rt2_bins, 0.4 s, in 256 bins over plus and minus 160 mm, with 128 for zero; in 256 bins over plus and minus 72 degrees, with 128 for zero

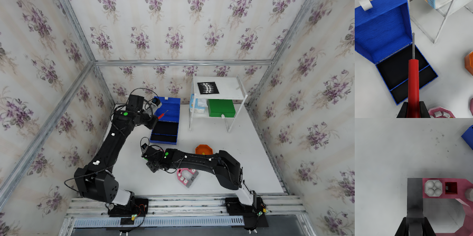R 212 190 82, 35 39 -85, 73 -68 -2, 16. L 371 166 270, 53 -45 -72, -64 -77 0, 12. Camera -119 65 882, 63 -2 -77, -1 -100 1

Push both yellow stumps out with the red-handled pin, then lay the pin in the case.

0 146 77 167 162 155 109 255 128 128 128 128 128 128 255
